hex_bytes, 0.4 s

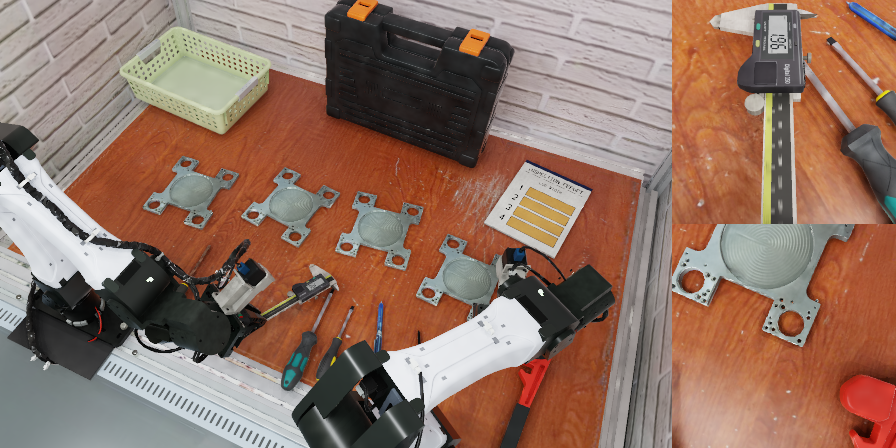R 246 761 373, 4 88 48, 100 0 -8, 55. L -131 818 418, 62 68 38, 59 -9 -80, 16. Camera 882, 0 80 60, 100 0 0

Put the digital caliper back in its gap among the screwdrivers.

7BA8A37C87817B48E463A78D8CD7B7A5A7F1619FFF
